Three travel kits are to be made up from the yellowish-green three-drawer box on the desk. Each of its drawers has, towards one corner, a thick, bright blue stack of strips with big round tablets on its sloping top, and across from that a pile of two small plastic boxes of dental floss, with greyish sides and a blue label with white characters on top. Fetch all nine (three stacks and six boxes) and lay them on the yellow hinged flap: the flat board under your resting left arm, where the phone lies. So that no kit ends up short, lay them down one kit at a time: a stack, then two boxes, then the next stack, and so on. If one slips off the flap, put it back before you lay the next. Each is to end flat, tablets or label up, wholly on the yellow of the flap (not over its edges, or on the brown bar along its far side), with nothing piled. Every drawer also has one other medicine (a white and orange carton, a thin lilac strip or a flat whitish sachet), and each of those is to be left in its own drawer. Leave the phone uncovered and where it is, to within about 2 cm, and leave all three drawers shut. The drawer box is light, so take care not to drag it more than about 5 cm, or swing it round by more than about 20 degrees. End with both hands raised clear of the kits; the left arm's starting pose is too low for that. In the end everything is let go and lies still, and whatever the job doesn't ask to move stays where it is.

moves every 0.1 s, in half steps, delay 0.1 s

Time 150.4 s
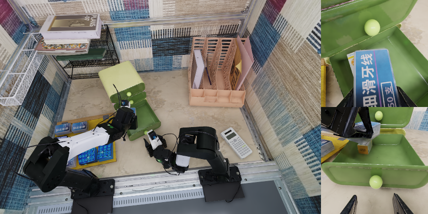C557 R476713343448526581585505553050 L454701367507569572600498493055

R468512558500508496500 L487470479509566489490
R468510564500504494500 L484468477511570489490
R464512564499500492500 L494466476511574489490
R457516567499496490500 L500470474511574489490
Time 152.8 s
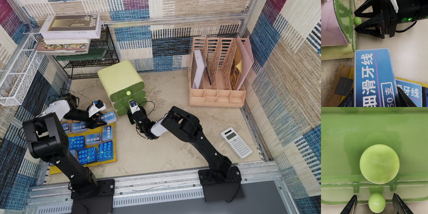C557 R450714391454527585588504547050 L419702364567571521536493407054

R535496452 L470468500503544480490
R548470443502498500500 L474474494501542482490
R536432446505496508500 L485476485499536484490
R526390464509494515500 L493486483497524484490
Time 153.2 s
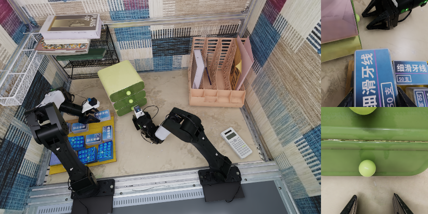C557 R458721383455534582588500548050 L411702368572569508516495401054

R527378480509494513500 L499498482497514484490
R533388484505492508500 L501506486495506486490
R537398488504490504500 L505496490497502486490
R541412491500490500500 L506486494499500486490
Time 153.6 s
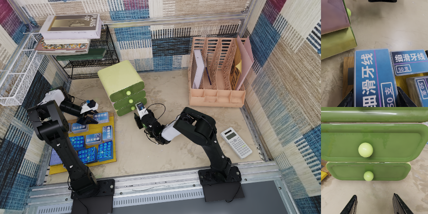C557 R462704379450528582586504551050 L408706367573568500507493400054

R545420493498490496500 L508476497501498488490
R533442492498490494500 L510472499499496488490
R531444490498490494500 L510472499499496488490
R535444488498488494500 L510472499499496488490
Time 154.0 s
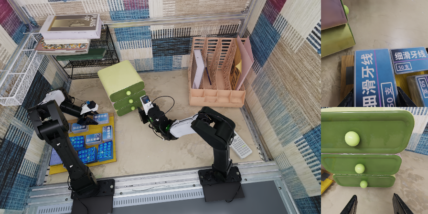C557 R468690379447526581584505553050 L408707367573568500506493400054

R543438487497488492500 L510474499499496488490
R537440488498490496500 L510478499499496488490
R533438488500490496500 L510484501501496490490
R531450486498490494500 L508490501500498494490
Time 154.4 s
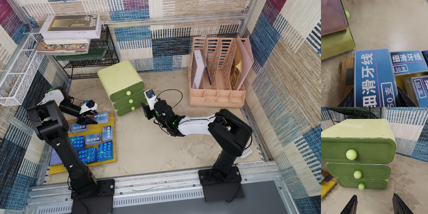C557 R474679379445525579583506556050 L409705366576566500506492401054

R531454488497490492500 L504496502
R529452490498492494500
R523460492498492496500
R515462493500492498500
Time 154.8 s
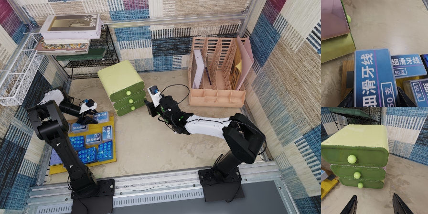C557 R479672378442527577581505559050 L409704366577564500507492401054

R510462495500494498500
R508458497
R506454496
R508454497504496502500
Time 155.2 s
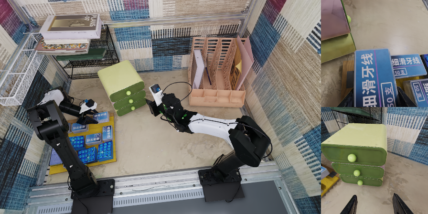C557 R481671377442530576580504560050 L409703367577564501507492401054

R508456499504496502500
R510456499506496504500
R506458498506496504500
R502462498506496504500
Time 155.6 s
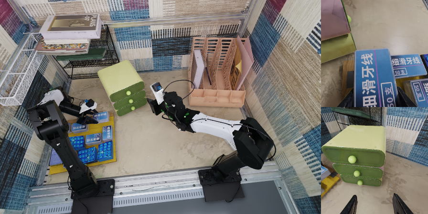C557 R482668377441530575579504561050 L409703367577564501507492401054

R500468498
R500470500
R500468500
R502468500
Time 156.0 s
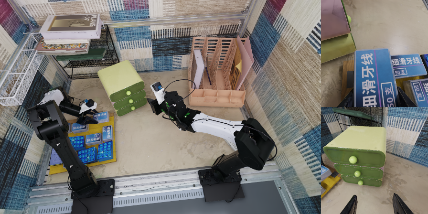C557 R483667377440530574579505562050 L409703367577564501507492401054

R500470500
R500480500
R500492500
hold
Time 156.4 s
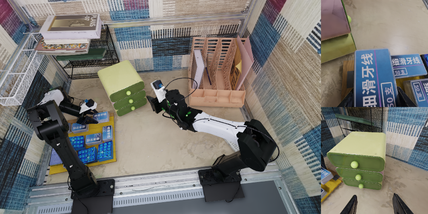C557 R483663377439527575578504562050 L409703367577564501507492401054

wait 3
L496512502502498504490
L492524505503494508490
L494540502504496506490
L498550494500496506490
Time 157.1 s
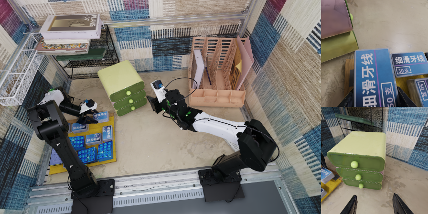C557 R483663377439527575578504562050 L409705368576565502508495400054

L499550490
L499552488
L501540488496498500490
L501530486
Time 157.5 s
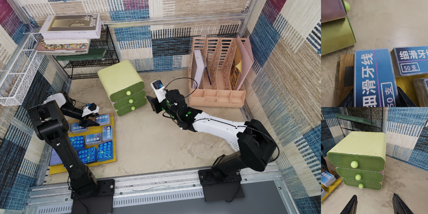C557 R483663377439527575578504562050 L409712367575566503508496400054

L501520488494498498490
L503516486494498498490
L501512488494498498490
L503512488494498498490
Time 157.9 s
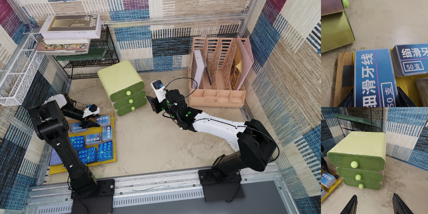C557 R483663377439527575578504562050 L409714367575567504508496400054

L503512488494498498520
L503512488494498498520
L501508490494498498519
L500506494
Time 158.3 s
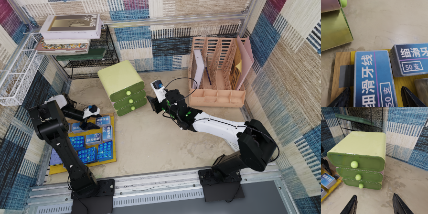C557 R483663377439527575578504562050 L409714366575566503509495401073

L500504498
hold
L500480500
L500460500
L502428498498500500500
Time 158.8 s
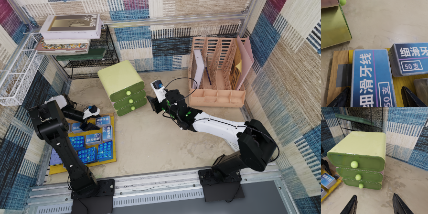C557 R483663377439527575578504562050 L409715365575566503509494401074

L502400500
L508390505502488502500
L514392505504476504500
L522406499504462506500
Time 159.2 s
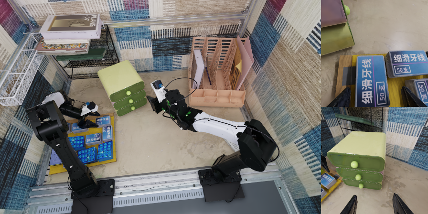C557 R483663377439527575578504562050 L409706366575566503512492401074

L530422498502454504500
L530434504504450504500
L529438516508448505500
L529440520510450503500
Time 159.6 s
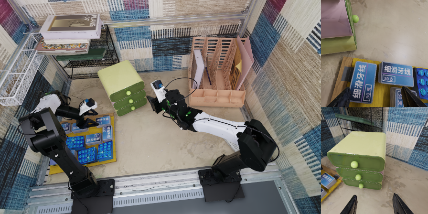C557 R483663377439527575578504562050 L412697362571569514530489405074

L529438520512450503500
L527438522512450503500
L527438520512452503500
L523440520512452505500
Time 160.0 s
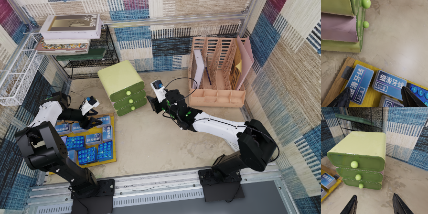C557 R483663377439527575578504562050 L417690361562572532554490417074

L519444519510450507500
L517444517509448509500
L515442517509448511500
L513442517509446511500
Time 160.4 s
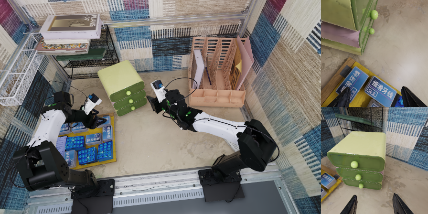C557 R483663377439527575578504562050 L422685360552573544571491431074

L509440517509442511500
L509440517511440511500
L509436515511438511500
L509434515513436511500
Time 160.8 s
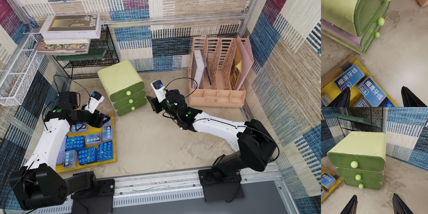C557 R483663377439527575578504562050 L427679359537577552586493449074

L507430515515434511500
L505424516517432511500
L503414516519432509500
L501406516521432509500
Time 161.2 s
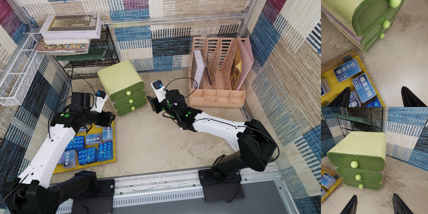C557 R483663377439527575578504562050 L431676357521580556595498467074

L501406514522432507500
L495420512520438507500
L489434511518444505500
L479450511518458503500
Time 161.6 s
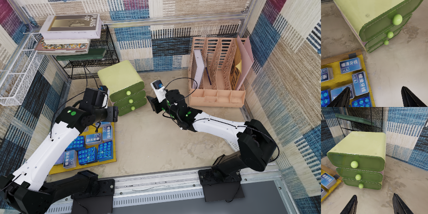C557 R483663377439527575578504562050 L436667357501579561600504494074

L479454513518472501500
L483458515518482501500
L491456517520488499500
L495456518520492499500
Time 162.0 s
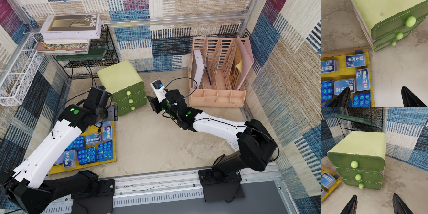C557 R483663377439527575578504562050 L434667356491580560600506506074

L499454518520494499500
L501458516518496497500
L501466514514498497500
L501480508510500497500
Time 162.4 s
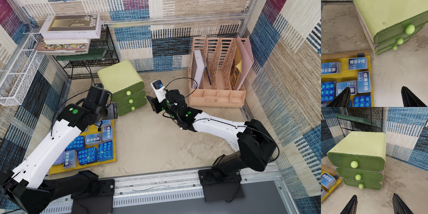C557 R483663377439527575578504562050 L433663357489577563599507509074

L502490504506500498500
L502496502
hold
L502504500
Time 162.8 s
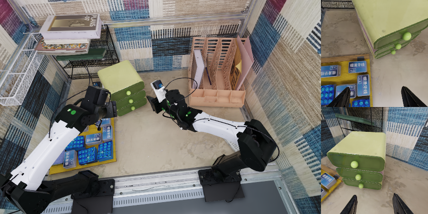C557 R483663377439527575578504562050 L433660358490574567599505510074

L500504498
L500504498
L500504498
L500504498
L500504498
L500504498
L500504498
L500504498
L500504498
L500504498
L500504498
L500504498
L500504498
L500504498
L500504498
L500504498
L500504498
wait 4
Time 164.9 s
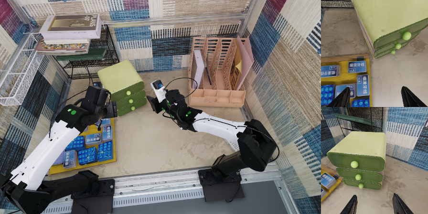C557 R483663377439527575578504562050 L434661358490574566599505510074

hold
hold
hold
hold
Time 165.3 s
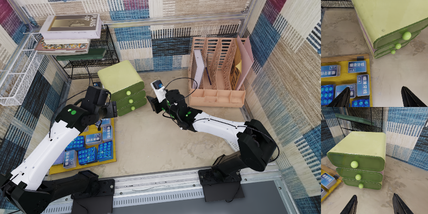C557 R483663377439527575578504562050 L434661358490574566599505510074

done
